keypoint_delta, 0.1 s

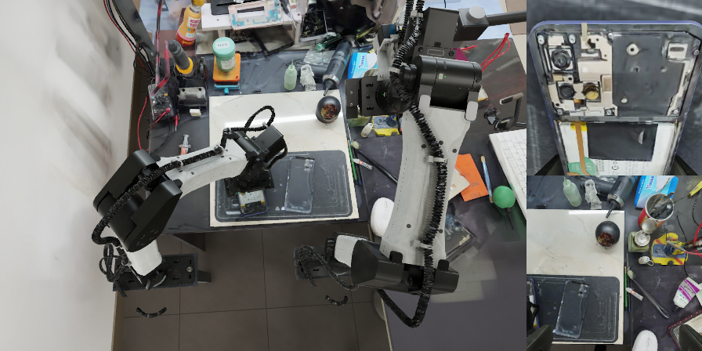R 210 545 339, -2 88 47, 100 -2 7, 94. L -44 840 249, 0 100 0, 98 0 21, 74. Camera 864, -1 95 32, 100 1 0

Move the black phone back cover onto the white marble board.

R499502499499500500499501500 L500497500480501495515499502
